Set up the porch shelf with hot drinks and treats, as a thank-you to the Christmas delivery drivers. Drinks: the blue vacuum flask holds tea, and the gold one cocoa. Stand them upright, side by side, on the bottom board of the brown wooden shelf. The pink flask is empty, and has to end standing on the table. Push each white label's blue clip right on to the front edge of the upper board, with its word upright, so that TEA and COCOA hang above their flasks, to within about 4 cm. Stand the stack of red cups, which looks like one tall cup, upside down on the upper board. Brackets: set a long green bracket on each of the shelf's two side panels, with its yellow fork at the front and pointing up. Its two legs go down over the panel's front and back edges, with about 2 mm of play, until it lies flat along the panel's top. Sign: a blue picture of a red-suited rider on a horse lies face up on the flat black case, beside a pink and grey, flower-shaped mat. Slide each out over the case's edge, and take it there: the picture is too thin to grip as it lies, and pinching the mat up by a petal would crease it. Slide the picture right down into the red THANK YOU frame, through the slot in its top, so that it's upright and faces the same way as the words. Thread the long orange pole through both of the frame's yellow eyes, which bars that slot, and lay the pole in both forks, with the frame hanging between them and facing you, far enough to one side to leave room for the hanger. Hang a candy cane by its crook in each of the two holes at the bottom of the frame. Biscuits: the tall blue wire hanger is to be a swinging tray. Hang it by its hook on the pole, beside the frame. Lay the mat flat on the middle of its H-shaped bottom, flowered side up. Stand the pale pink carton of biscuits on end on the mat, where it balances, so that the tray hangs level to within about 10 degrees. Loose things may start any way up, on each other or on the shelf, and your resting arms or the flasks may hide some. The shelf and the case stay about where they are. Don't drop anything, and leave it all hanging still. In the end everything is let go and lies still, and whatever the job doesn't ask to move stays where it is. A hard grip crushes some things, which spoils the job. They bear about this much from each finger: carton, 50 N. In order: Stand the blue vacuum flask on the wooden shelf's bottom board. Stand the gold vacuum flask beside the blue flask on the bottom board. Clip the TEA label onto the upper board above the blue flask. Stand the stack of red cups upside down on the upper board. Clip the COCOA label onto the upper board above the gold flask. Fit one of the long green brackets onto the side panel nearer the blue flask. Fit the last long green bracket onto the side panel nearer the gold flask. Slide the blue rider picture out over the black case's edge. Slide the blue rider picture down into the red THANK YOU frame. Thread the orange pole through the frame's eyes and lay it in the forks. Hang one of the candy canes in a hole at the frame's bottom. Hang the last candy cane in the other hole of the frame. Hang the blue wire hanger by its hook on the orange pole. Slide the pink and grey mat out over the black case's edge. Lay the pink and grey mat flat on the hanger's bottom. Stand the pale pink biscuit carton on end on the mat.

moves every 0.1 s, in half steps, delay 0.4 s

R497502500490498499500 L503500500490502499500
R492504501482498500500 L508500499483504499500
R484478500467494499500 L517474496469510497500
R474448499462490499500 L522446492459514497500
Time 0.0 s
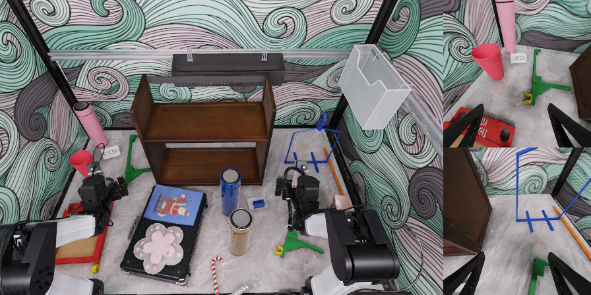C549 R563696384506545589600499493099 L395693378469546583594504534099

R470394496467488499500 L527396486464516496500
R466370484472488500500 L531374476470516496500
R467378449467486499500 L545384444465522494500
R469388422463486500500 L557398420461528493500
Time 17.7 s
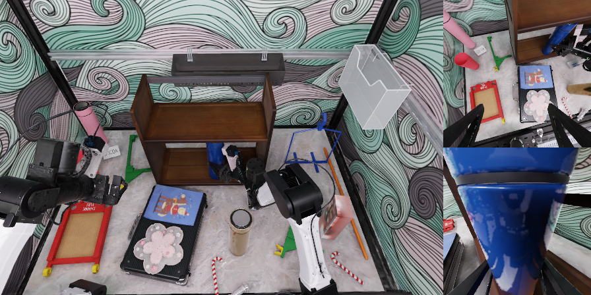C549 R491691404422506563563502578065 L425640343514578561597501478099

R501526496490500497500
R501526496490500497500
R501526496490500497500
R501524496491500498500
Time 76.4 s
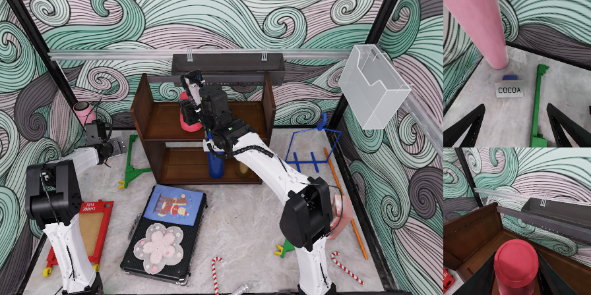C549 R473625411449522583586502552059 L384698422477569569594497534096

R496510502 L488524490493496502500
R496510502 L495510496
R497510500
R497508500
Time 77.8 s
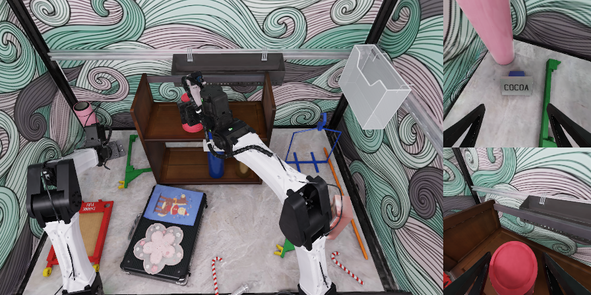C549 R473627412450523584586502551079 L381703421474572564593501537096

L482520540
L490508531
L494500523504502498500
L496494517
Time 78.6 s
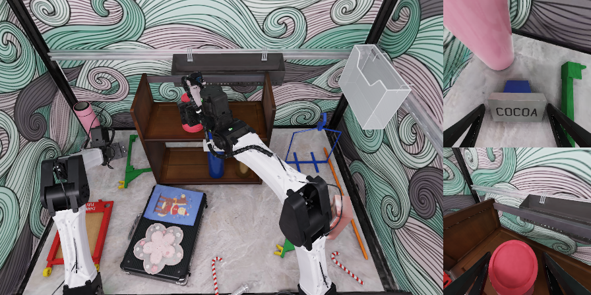C549 R474628412450523583586502551079 L377714430473572563593502537096

L499500504
L500502503501502498460
L502502501501502498460
L503502500500502500460
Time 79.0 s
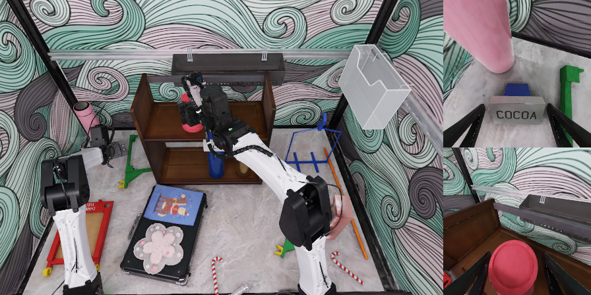C549 R474628412450523583586502551079 L377714430473572564593502537096

L500502500500500500460
L500502500500500500460
L500502500500500500460
hold
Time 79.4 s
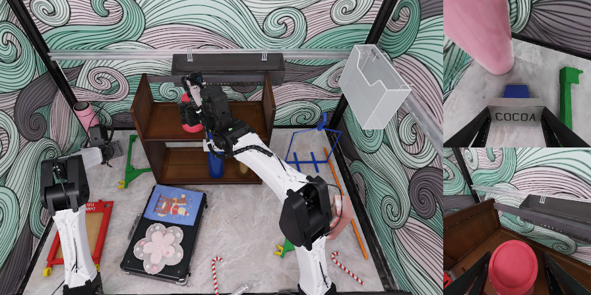C549 R474628412450523583586502551079 L376713431474572565593501537071

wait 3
R501496496 L501496498
R504494493 L503490497498500499490
R511488483 L508458494504500495490
R518482473497500500500 L513426490511500493490
R528474458 L526402454512496492490
R535460446497502500500 L538380420513494490490
R550448437496510507500 L553366390511490491490
R558444437493518512500 L562366382509486492490
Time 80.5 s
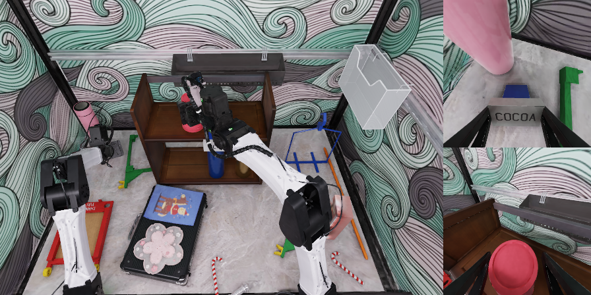C549 R474628412450524583586502551079 L376713431474572565593501536071

R570466429485528518492 L577388374504486495490
R577490424477534525492 L583414364498484496490
R583532413469536524489 L583436358496482499490
R588556407464536524494 L577446356494480500490
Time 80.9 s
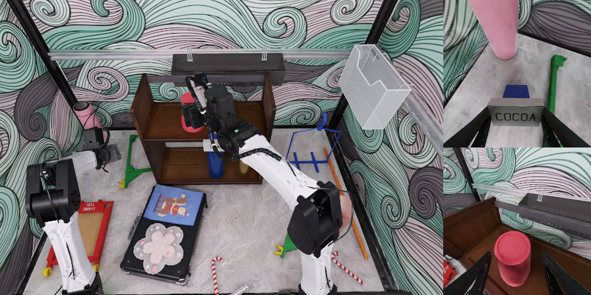C549 R478625406451526583587503550079 L381703417476573564592497539072

R597584406460532519490 L577448361499480504490
R601598407457530516493 L579448368503480505490
R603612412454528511490 L588448380512484507490
R602620413451524509494 L593446393518488507490
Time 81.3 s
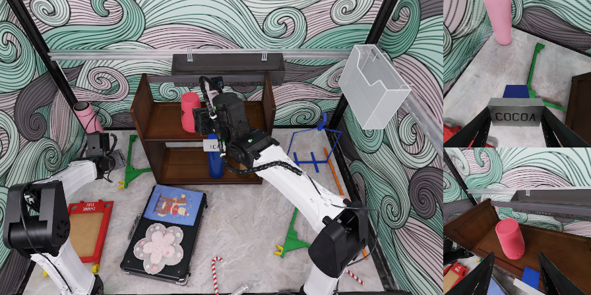C549 R488624394460531586591516537068 L396692397476574562591495541072

R607626420446524505490 L603442412523496506490
R609630420442522504493 L609436427529500506490
R605628421439520501490 L614430445534506503490
R602630419435518500493 L618426453537508502490
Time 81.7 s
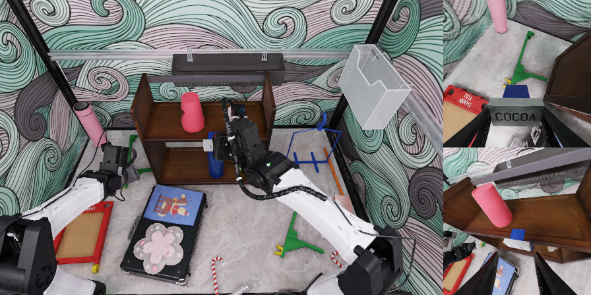C549 R501639379467547582594527522056 L413685379474573563591496542072

R602628422434518497494 L619418464538510501490
R601626423433518496500 L624406476543512499490
R603624424433518493500 L630398492545514496490
R601622426432516490500 L635402498547514497490
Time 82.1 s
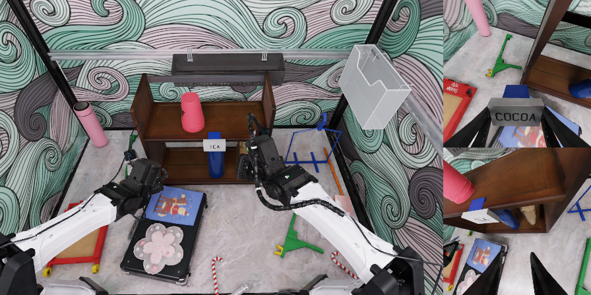C549 R519657370477568570595530502043 L437677369481565574595493531072

R603628427431516486500 L638404504545514499490
R603632427429512485500 L643400508547514500490
R597622428432512487500 L643394513550510503490
R589612431435514490500 L643392516553508503490
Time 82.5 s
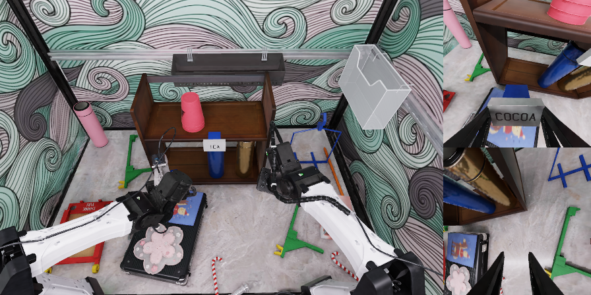C549 R536674363486586549595526481039 L461668364493552585598489514071

R564586439448510493500 L637394521557500504490
R544564448461506496500 L630394526560496503490
R522536456474502499500 L612418531554490504490
R510518464483500499500 L598440533547486503490
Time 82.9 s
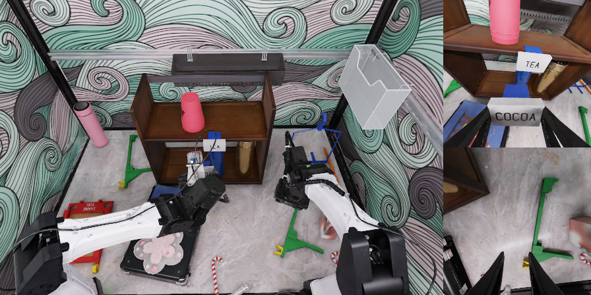C549 R553693356497598520593511464039 L487659365504535594599490500071

R503512466486498498500 L566472540534486503490
R503512466487498500500 L543494542523488504490
R503512466487498500500 L514492533513490500490
R503512466487500500500 L500482528509490495490
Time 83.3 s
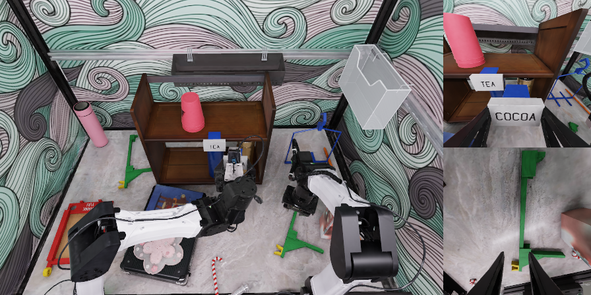C549 R560702353499600505591503458039 L511653371506511599600497495072

R502508473489500501500 L486468520506490492490
R501504483493500499500 L487466512506492492490
R501500490 L490474502505496494490
R501500496 L494478498504496495490
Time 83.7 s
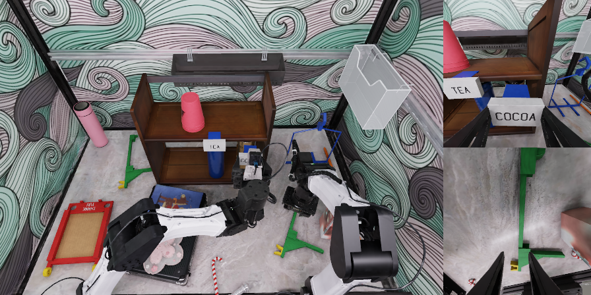C549 R560702352499600504591503458039 L521657377503502600600503497071

L494482498502498494490
L494484498
L496486499
L496486499
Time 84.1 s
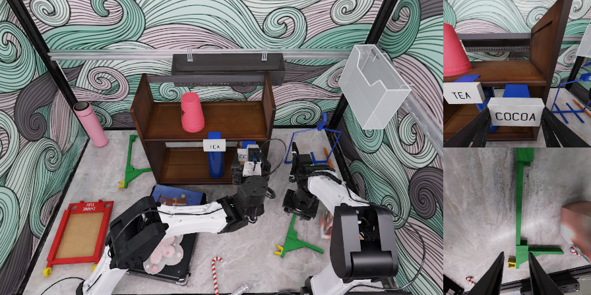C549 R560703350499600500591501458039 L520655379500500600600502500071

L496486499
L497486497
L498486499
L498486499
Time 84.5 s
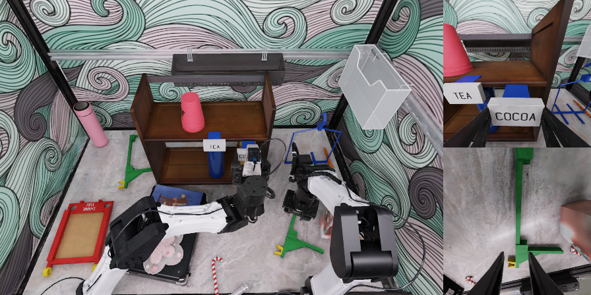C549 R560703349499600500591501458039 L519655379500499600600502500071

L498486499
L498486499
L498488499
L498488499
L498490499
L498490499
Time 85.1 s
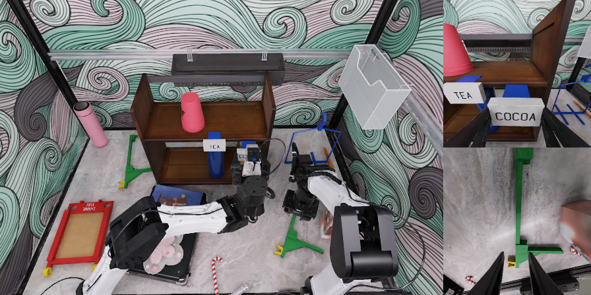C549 R560703349499600500591501458039 L519655379499499600600501501071

L498494499
hold
hold
hold
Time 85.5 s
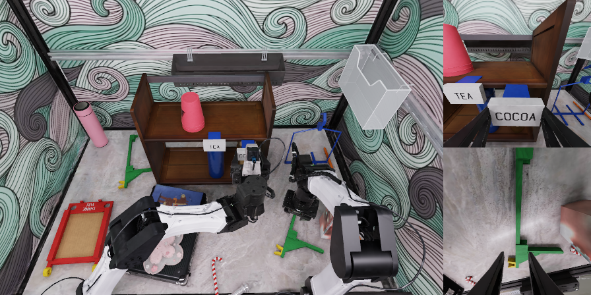C549 R560703349499600500591501458039 L519654379499499600600500501071

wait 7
L499504504
L499502507
L497504516
L494504523502498501490
L492508525
L498514522
L506520515
L509524511
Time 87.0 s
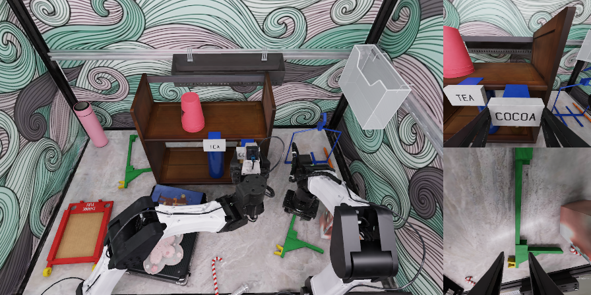C549 R560703349499600500591501458039 L518653380499499600600499501071

L511526509498502506490
L509528508498502506490
L509528508498502506490
L509528508498502506490
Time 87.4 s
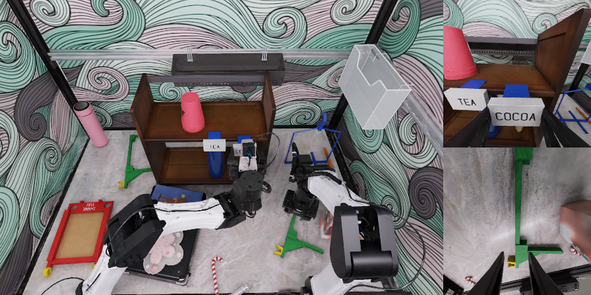C549 R560703349499600500591501458039 L516652382497497600600497503071

L509528508498502506490
L509528508498502506490
L508524506498502506490
L506514505
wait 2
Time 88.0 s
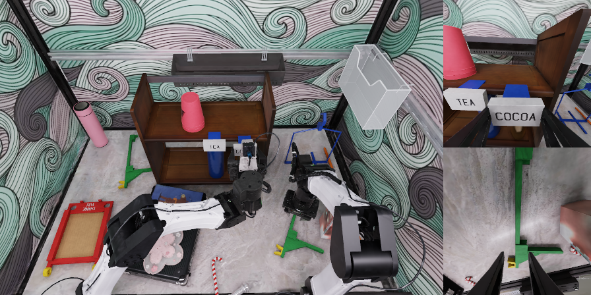C549 R560703349499600500591501458039 L517653382497497600600497503071

hold
hold
hold
L499502502
